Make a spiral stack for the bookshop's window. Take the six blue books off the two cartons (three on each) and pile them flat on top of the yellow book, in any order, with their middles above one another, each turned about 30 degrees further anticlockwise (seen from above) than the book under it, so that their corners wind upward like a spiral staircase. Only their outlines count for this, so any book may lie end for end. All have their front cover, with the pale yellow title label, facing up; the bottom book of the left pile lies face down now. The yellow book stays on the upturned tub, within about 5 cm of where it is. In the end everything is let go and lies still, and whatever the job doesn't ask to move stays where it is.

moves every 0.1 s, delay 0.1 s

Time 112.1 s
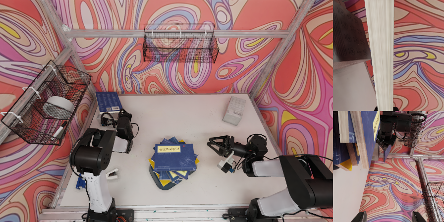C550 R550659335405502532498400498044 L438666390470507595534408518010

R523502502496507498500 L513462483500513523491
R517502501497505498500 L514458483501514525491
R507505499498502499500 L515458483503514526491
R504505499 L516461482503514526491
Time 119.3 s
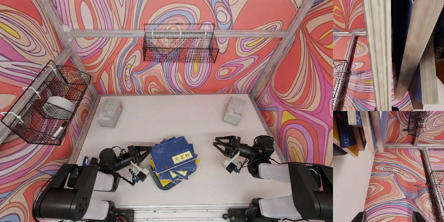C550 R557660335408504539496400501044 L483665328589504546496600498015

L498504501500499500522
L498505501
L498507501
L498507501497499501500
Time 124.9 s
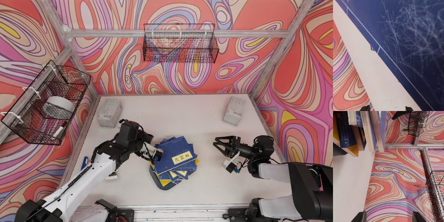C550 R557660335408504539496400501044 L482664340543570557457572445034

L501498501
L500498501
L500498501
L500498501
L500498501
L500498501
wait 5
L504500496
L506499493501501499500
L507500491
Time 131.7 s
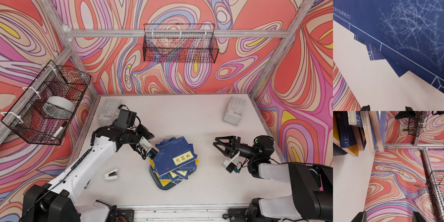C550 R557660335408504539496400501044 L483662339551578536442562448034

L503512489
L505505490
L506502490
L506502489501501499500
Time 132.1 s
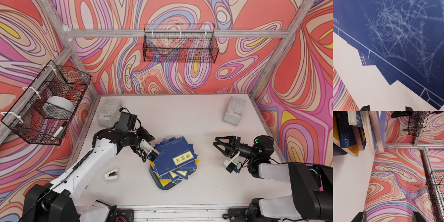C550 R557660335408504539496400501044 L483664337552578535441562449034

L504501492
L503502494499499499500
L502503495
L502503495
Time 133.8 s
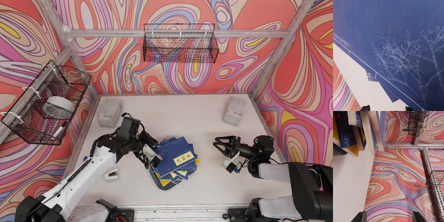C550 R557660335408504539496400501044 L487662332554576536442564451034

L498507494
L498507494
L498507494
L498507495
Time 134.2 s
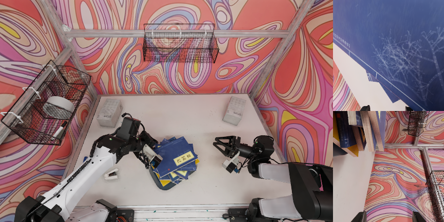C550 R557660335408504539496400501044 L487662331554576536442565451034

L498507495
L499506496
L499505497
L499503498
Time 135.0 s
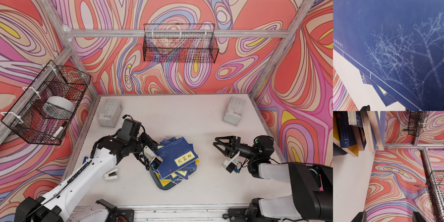C550 R557660335408504539496400501044 L487664330553577535442563449034

hold
L499499501498501499500
L499497503497501499500
L498487504499500498500
L498475506503500496500
L495464507506498494504
L493457507508497493500
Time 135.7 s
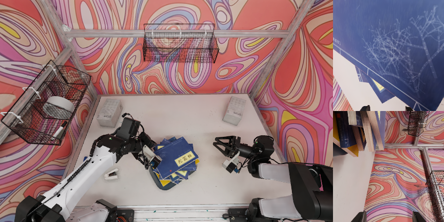C550 R557660335408504539496400501044 L485663330552579533442561446034

L490453505508496492511
L489454502507495492509
L488461499505496493511
L490466497504497494507
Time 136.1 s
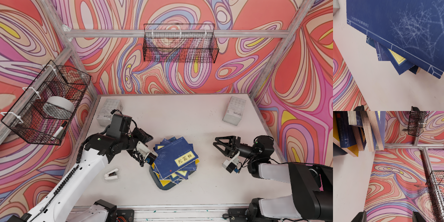C550 R557660335408504539496400501044 L480651331553573542449568447048

L493475498503499496507
L497480499503500497500
L500484500503501497500
L501485502503501497500
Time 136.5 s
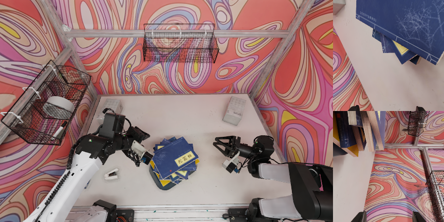C550 R557660335408504539496400501044 L478648329553573542451567445054

L501485503504501497500
L502484505505501497500
L502485505505501497500
L502484505505501497500
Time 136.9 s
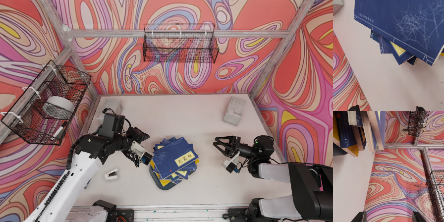C550 R557660335408504539496400501044 L478648329554573542451567444054

L502486505505501498500
L502491503504501498500
L501496502
L501498502
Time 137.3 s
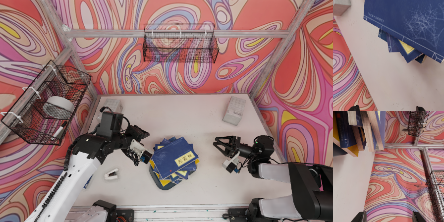C550 R557660335408504539496400501044 L478644329556571544453570447054

hold
hold
hold
L500502500
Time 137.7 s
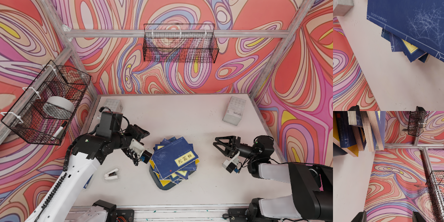C550 R557660335408504539496400501044 L479644330556570545453571448054

L500502500
L500503500
L500503500
L500503500
L500503499
L499503499
L499503499
L500502499
L500502500
hold
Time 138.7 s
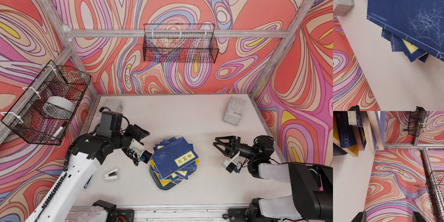C550 R557660335408504539496400501044 L479644330556570545453571448054

hold
hold
hold
hold
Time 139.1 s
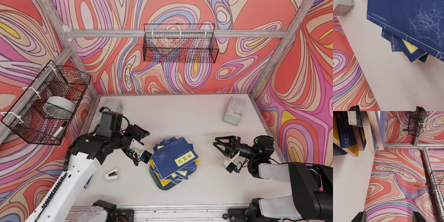C550 R557660335408504539496400501044 L479644330556570545453571448054

hold
hold
hold
hold
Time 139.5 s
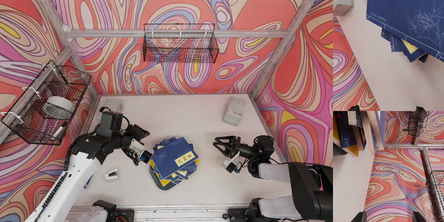C550 R557660335408504539496400501044 L479644330556570544453571448054

hold
hold
hold
hold
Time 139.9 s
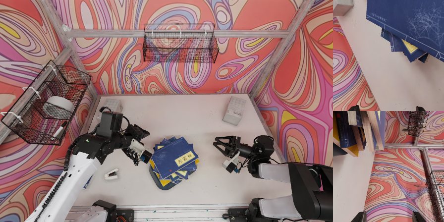C550 R557660335408504539496400501044 L479644330556570544453571448054

done
